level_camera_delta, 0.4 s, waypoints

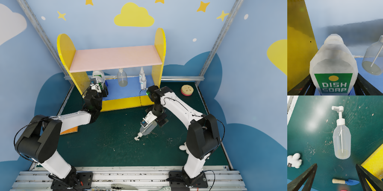R 80 667 346, -7 100 -5, -65 -1 76, 92. L -286 567 548, -18 4 98, 98 2 18, 71. Camera 800, 1 78 63, 100 -2 0

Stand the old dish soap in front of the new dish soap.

R500500500500501499499 L499504504504501499458
